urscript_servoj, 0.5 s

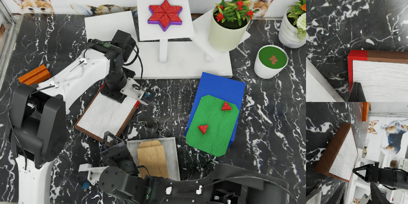R joints 76 116 56 33 47 -75, 234 134 88, 85 42 -31, 24 21 95, 41. L joints -25 125 100 -59 5 93, 400 111 42, 7 -11 -99, -89 45 -11, 0. Camera -17 6 836, 44 1 -90, 2 -100 -1
servoj([1.3288, 2.0231, 0.9835, 0.5827, 0.8252, -1.3061]) # right
rq_move(142) # right
servoj([-0.4371, 2.1863, 1.7512, -1.0235, 0.0803, 1.6172]) # left
rq_move(255) # left

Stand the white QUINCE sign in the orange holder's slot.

servoj([1.3347, 2.0167, 0.9802, 0.5827, 0.8309, -1.3050]) # right
rq_move(143) # right
servoj([-0.4412, 2.2024, 1.7157, -0.9993, 0.0739, 1.6139]) # left
